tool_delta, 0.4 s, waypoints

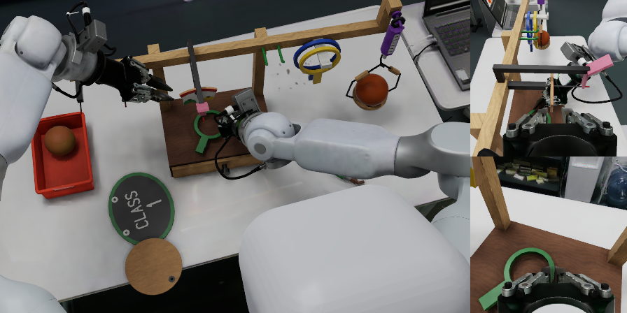R -28 1225 702, -33 75 58, 87 -1 50, 8. L -134 1010 634, 70 71 11, 20 -4 -98, 23. Camera 1314, 0 90 44, 100 0 0

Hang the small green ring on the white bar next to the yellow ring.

R519561411486543477492 L500500500500500500499
